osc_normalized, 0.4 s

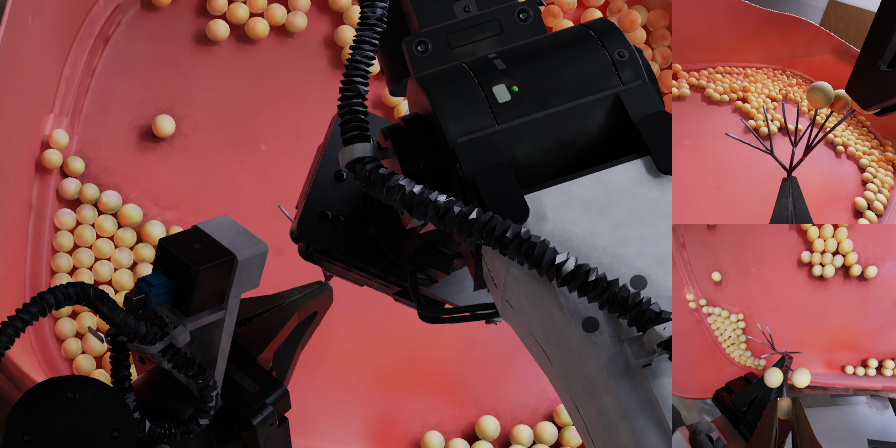R 322 -78 149, 10 28 -96, -31 -90 -30, 10. L 313 -49 75, 68 -68 -27, -62 -73 29, 0. Camera 132 -74 792, 30 2 -95, 1 -100 -1

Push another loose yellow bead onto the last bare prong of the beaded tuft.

[-0.002, 0.004, -0.011, 0.000, 0.000, 0.000, 1.00, 0.004, -0.001, 0.001, -0.002, -0.005, -0.009, 1.00]
